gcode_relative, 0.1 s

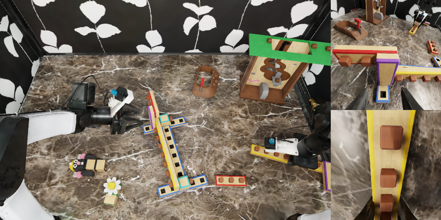R 243 -409 15, 3 0 -100, 96 -29 3, 31. L 356 102 97, 18 -91 -37, -96 -25 15, 48. Camera 1 5 712, 53 1 -85, 0 -100 -1

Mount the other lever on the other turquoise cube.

T1 G91 G1 X1.5 Y0.4 Z6.7 A-0.1 B-0.2 C0.0 S0.0
T2 G91 G1 X0.0 Y0.0 Z0.0 A0.0 B0.0 C0.0 S49.4
